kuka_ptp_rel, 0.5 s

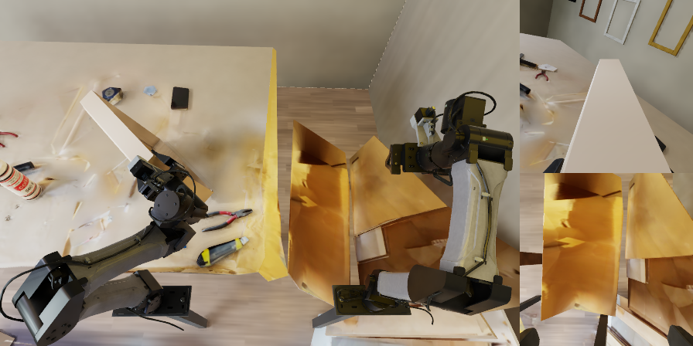R joints -14 78 99 -85 -6 -11, 275 -356 313, 44 2 -90, -2 -100 -3, 92. L joints -45 66 31 61 -90 5, 272 282 317, 70 71 2, 66 -66 34, 57. Camera -121 16 936, 51 -1 -86, -1 -100 1

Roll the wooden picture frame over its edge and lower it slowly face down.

R: GRIP(92.0)
L: PTP_REL {A1 0.52, A2 -5.76, A3 -1.76, A4 -8.92, A5 6.46, A6 0.08}
L: GRIP(15.6)
